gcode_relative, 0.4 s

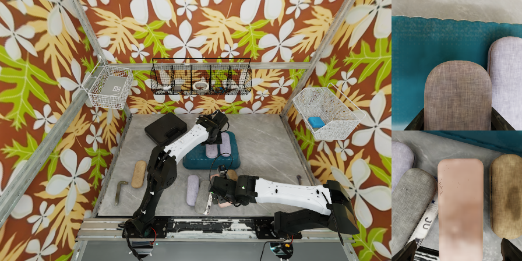R 138 -58 112, 37 11 -92, 26 -97 -1, 92. L 402 -13 144, 41 -10 -91, 2 -99 11, 63. Camera -117 63 864, 64 1 -77, 0 -100 -1

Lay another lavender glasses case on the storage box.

T1 G91 G1 X0.4 Y0.1 Z-0.3 A0.1 B0.0 C0.0 S92.8
T2 G91 G1 X10.7 Y-4.9 Z-15.0 A0.3 B0.0 C-0.4 S46.2
